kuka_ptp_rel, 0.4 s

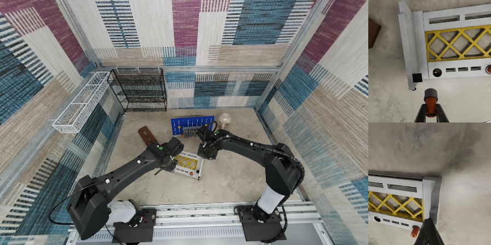R joints 39 104 76 -51 -5 58, 279 -55 75, 7 20 -98, -30 -93 -21, 0. L joints -41 82 59 -58 -8 -17, 218 145 107, 20 0 -98, -39 -92 -8, 13. Camera -46 56 799, 63 -1 -77, -3 -100 -1

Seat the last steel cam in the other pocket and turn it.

R: GRIP(0.3)
L: PTP_REL {A1 -1.99, A2 1.04, A3 -6.21, A4 9.16, A5 -0.09, A6 -4.05}
L: GRIP(0.0)
